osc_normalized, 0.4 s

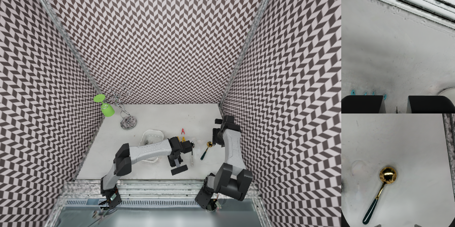R 229 -386 136, 29 -8 -95, -18 -98 3, 48. L 194 -77 83, 4 4 -100, -32 95 3, 3. Camera -113 -88 881, 64 2 -77, 0 -100 -2

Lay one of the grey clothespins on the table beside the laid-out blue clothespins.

[0.000, 0.000, 0.000, 0.000, 0.000, 0.000, -0.29, -0.076, -0.090, -0.130, 0.065, 0.067, -0.399, 1.00]
